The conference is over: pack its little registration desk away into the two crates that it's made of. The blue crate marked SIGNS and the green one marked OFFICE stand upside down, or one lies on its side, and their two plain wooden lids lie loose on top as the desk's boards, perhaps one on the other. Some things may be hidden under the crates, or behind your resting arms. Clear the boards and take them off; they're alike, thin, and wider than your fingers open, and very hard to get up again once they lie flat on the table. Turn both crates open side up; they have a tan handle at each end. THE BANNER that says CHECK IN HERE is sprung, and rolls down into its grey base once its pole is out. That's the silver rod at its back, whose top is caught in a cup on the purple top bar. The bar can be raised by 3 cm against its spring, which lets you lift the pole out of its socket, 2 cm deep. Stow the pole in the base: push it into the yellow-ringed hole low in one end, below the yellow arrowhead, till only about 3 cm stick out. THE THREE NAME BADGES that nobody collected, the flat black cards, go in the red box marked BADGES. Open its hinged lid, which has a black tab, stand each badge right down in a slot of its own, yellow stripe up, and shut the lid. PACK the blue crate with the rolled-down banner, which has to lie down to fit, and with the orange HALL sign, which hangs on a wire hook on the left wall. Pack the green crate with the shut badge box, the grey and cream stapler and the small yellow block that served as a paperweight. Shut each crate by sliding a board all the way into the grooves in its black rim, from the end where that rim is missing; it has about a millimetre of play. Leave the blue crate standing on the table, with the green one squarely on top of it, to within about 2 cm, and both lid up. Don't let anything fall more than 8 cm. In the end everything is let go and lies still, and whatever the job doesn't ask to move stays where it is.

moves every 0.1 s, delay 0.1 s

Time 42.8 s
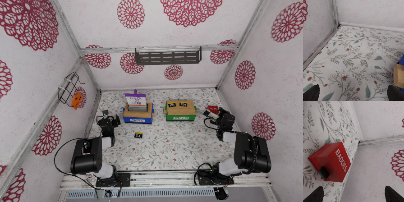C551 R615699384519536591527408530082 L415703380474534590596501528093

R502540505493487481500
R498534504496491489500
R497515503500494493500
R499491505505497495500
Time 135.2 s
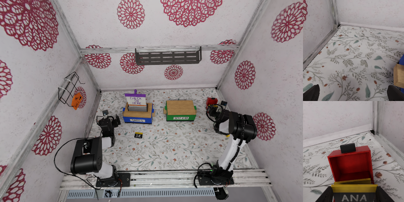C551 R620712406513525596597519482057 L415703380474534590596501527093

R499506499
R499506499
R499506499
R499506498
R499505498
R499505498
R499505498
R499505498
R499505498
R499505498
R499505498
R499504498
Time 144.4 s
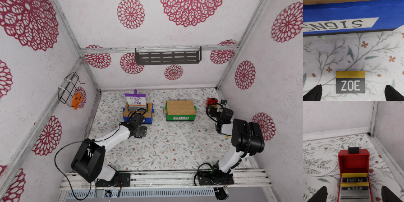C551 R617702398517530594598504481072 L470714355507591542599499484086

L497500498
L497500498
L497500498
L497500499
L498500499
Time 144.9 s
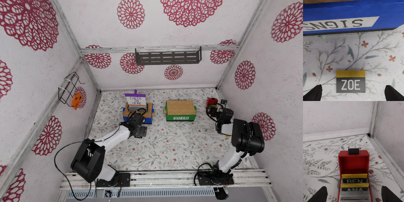C551 R618702398517530594598504481072 L469714355507591541599500484086

L498510499
L497518499
L497520499
L496525498
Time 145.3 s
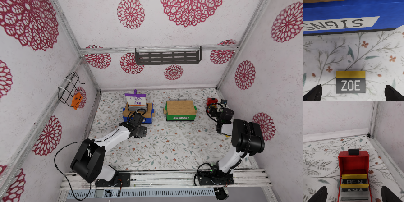C551 R618701398517530594598504481072 L469715354507591542599499485086

L497525499
L497525499
L497523498
L497520499
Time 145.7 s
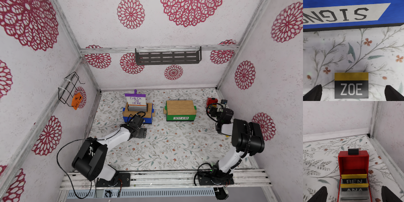C551 R618701398517530594598504481072 L469719354507591542599499485086

L498520499
L498518499
L497519497
L497519497
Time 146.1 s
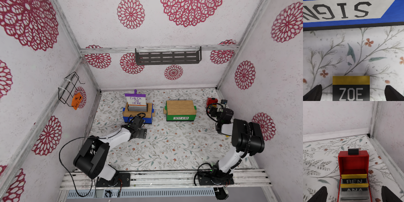C551 R618701398517530594598504481072 L469722355508590543599499485086

L497518496
L497516497
L497513496
L496512496
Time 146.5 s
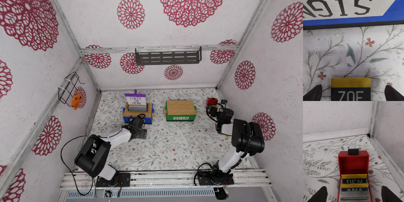C551 R618701398517530594598504481072 L469723355508590543599499485086

L496512496
L496513495
L496513495
L496513495
L496513495498500502500
L496513495497500502500
L496511496
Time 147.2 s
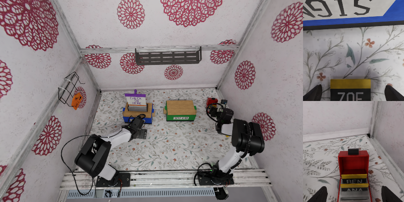C551 R618701398517530594598504481072 L469724355507590542599499485086

L497507497
L497506498
L498506497
L498506497
L498506497
L498506497
L498507497
L498506497
L498505498
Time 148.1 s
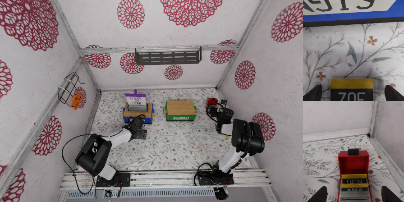C551 R618701398517530594598504481072 L469725354507591541599499485086

L499504498
L499504499
L499504499
L499503499
L499503499
L499503499
L499503499
L499504499
L499505499
L499504499
L499503499
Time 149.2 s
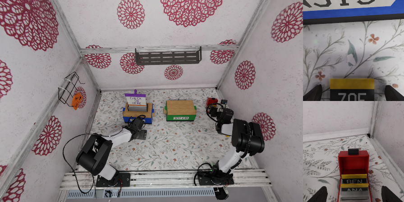C551 R618701398517530594598504481072 L468726354507591541599499485086

L499503498
L499503499
L499503499
L499503498
L499503498
L499503498
L499503498
L499503498
L499503498
L499503498
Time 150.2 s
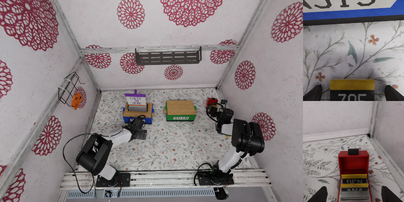C551 R618701398517530594598504481072 L468726355507591542599500485086

L499503498
L499503498499500500495
L499503498499500500495
L499503497499500500490
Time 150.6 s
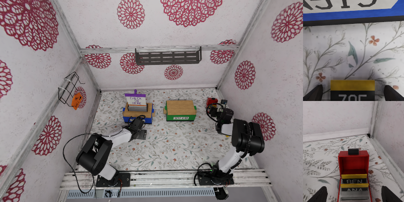C551 R618701398517530594598504481072 L468726355506590542599500485082

L499503497499500500490
L499503496498500500490
L499503496498500500490
L499503496498500500490
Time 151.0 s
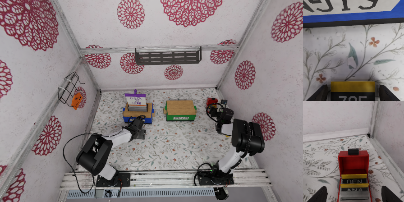C551 R618701398517530594598504481073 L468726355506590543599500486065

L499503495497500500490
L499503495497500500490
L499503495497500500490
L499503495497501500490
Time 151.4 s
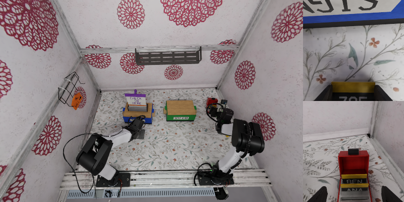C551 R618701398517530594598504481073 L468726355506590543599500486057

L499503495497501500495
L499503495497500500495
L499490495497500500495
L499476494497500500505
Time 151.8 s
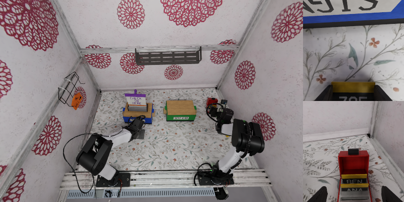C551 R618701398517530594598504481073 L468726355506590543599500486057

L501459494497501500500
L504442497
L521447501502507498500
L534461497501513498500
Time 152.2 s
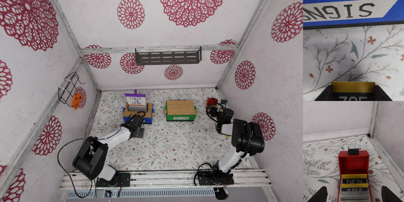C551 R618701398517530594598504481073 L469714356506590542599500485057

L534480492499514500500
L538489492498516500500
L541491496499517500500
L546490499500519499500
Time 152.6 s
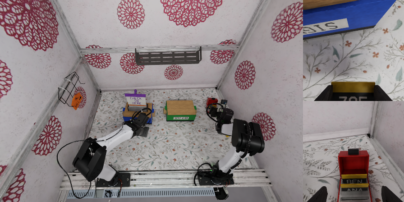C551 R618701398517530594598504481073 L479712353511592539596501471057

L550488500501520498500
L551488500502520497500
L550488499502520497500
L551488499502520497500
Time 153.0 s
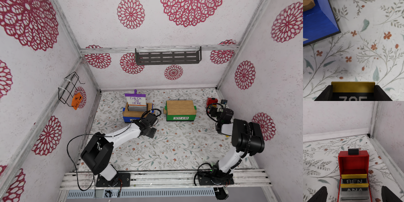C551 R618701398517530594598504481073 L493712352517592535588501453057

L549487501502519497500
L546486501502518496500
L538487500502515497500
L529493499501512497500
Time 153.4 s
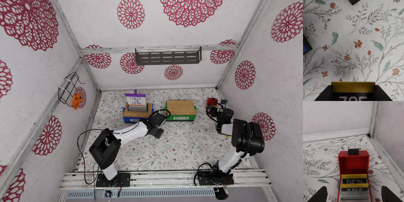C551 R618701398517530594598504481073 L505712352523592532579501439057

L523497500501509497500
L519500500501507497500
L518498502502506496500
L518496502503505496500
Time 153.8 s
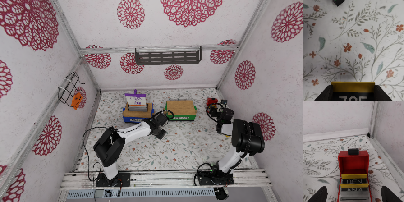C551 R618701398517530594598504481073 L508715351524593529575501434057

L518496502503505496500
L517498502502504496500
L516499502502504496500
L514497502502504496500
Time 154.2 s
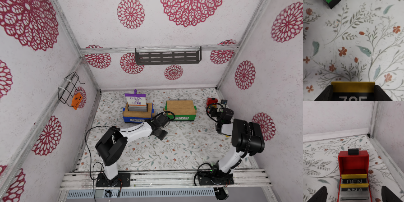C551 R618701398517530594598504481073 L510717351525592529574501433057

L513495501502503496500
L511494500501503496500
L510494499501503497500
L509495499501503497500
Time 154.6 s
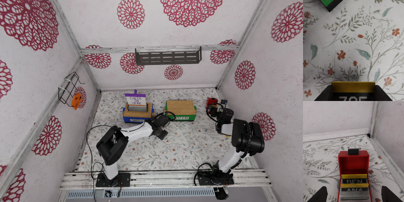C551 R618701398517530594598504481073 L511717352526592530573501432057

L509495499501502498500
L509495499501502497500
L509495499501502497500
L509494499501502497500
L508494499500502497500
L508495499500502498500
L508495499500502498500
L508495499501502498500
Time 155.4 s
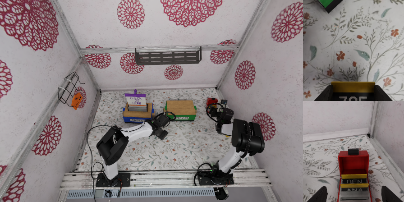C551 R618701398517530594598504481073 L511717352526592530573501432057

L508494499501502497500
L508493499501502497500
L508493499501502497500
L508493499501502497500
L508493499501502497500
L508493499501502497500
L507493499501502498500
L506494500
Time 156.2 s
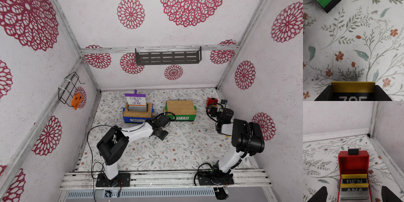C551 R618701398517530594598504481073 L512718351527592529572501431057

L504494501
L503494502
L503494502
L503494502
L503494502
L504504502
L506522502501501498500
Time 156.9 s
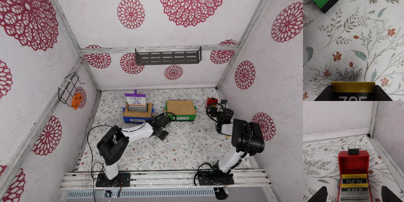C551 R618701398517530594598504481073 L512717351528592529572501431057

L506531501
L502531498
L500521498
L501507500
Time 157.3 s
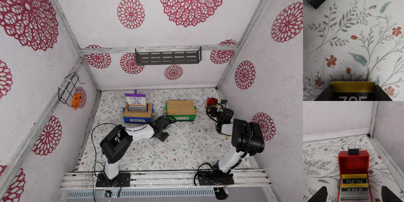C551 R618701398517530594598504481073 L513724351529591529571500430057

L502503501
L500505499
L499505498
L498505498
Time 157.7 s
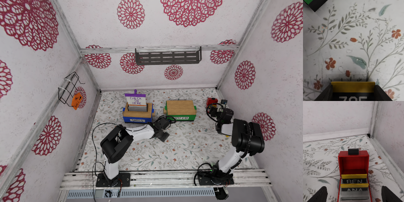C551 R618701398517530594598504481073 L514724352530590530571500430057

L498506498
L498506498
L498506498
L498506498
L497506498
L497506498
L497506498
L497506498
L497506498
L497506498
L497506498
L498505498
L499503499
